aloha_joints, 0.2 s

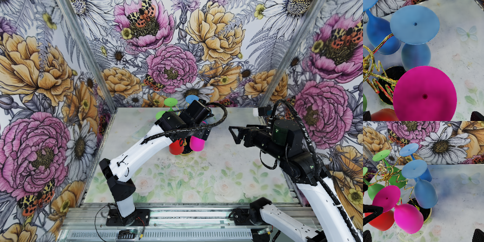R joints 21 52 75 -47 -5 17, 252 -190 388, 82 42 -38, 32 -90 -31, 93. L joints -53 102 120 -67 -17 -18, 304 -23 337, 62 -33 -71, -48 -88 0, 93. Camera -128 50 878, 65 0 -76, 0 -100 0
[-0.926, 1.777, 2.094, -1.168, -0.293, -0.321, 1.00, 0.370, 0.901, 1.313, -0.812, -0.086, 0.290, 1.00]

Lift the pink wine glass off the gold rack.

[-0.905, 1.802, 2.047, -1.067, -0.271, -0.296, 1.00, 0.370, 0.901, 1.313, -0.812, -0.086, 0.290, 1.00]
